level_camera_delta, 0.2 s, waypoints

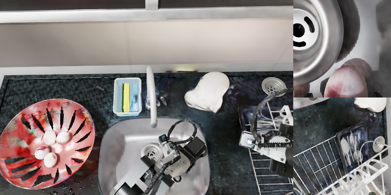R 298 600 204, 2 88 47, 24 -46 85, 56. L 80 1043 280, -14 96 24, 91 3 41, 62. Camera 912, -1 87 49, 100 1 0

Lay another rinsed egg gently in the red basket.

R500500500500500500501 L501508507501502497495
